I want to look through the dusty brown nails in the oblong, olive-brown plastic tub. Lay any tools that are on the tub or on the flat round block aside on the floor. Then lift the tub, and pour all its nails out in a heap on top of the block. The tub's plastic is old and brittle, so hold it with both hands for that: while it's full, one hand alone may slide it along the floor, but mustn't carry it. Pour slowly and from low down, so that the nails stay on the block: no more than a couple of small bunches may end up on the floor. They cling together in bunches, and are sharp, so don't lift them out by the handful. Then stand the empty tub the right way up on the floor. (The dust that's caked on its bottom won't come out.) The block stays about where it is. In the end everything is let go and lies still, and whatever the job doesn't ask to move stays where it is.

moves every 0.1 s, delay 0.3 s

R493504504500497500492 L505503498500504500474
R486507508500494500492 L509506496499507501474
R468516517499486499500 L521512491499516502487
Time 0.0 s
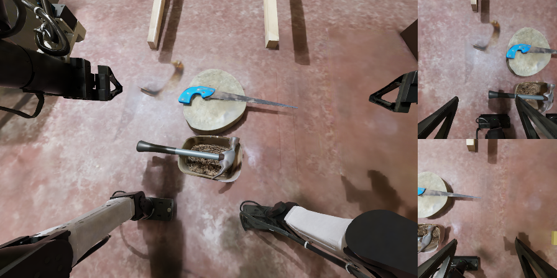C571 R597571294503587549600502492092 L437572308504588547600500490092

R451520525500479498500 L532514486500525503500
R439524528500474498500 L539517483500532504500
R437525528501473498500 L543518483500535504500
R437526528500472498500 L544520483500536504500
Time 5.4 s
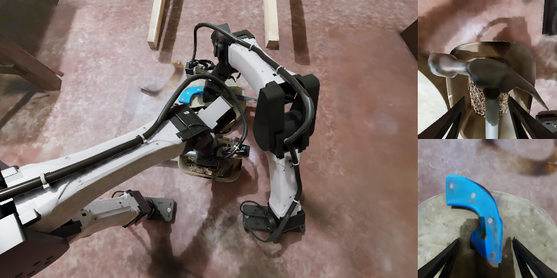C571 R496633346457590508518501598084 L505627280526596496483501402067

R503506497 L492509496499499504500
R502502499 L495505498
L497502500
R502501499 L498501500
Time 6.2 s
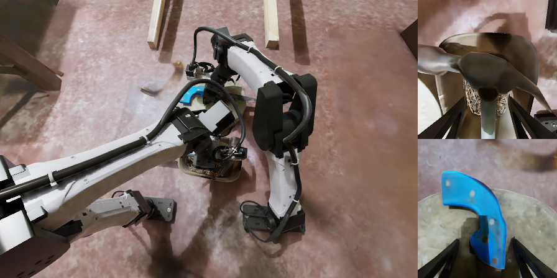C571 R496635345457590507520502598084 L502630278523597495484499401067

R501497500500500500460 L500499500500500500472
R501497500500500500460 L501499501500500499479
R500497499500500500460 L501499501500500499479
R501497499 L500499501500500499479
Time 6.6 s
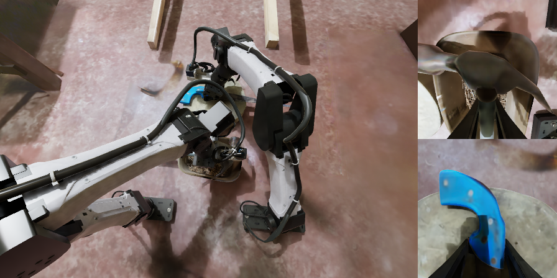C571 R496635345458590507520502598054 L502630278522597495484499401022

R501497500
R500497500
R500497500
R500497500
R500497500
R500497500
R500497500
R500497500
R500498501
R500489501 L501490499
R500481501 L501482499
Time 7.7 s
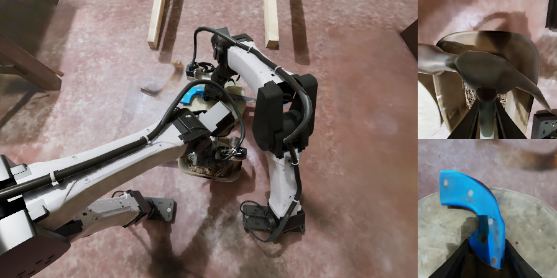C571 R496635345458590507520502598054 L502630278522597495484499401022

R511464501502502500490 L491464506500498499490
R520448505505504502490 L482446513501496498490
R540452503507508503490 L466450530504492495490
R559459504510512504490 L459457544509490491490
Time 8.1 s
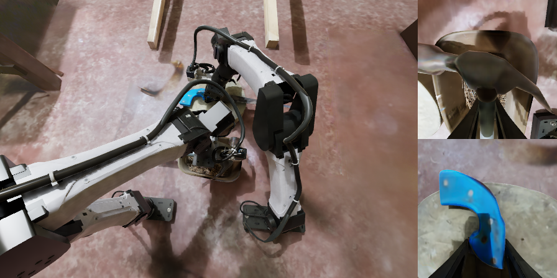C571 R498634342461592501520507598054 L500629277519598492484495401022

R572472496509513503490 L448469547509490492490
R573487492506512502490 L442478542507491495490
R570495489504511502490 L441481540507493495490
R568495489505510502490 L441481540507494495490
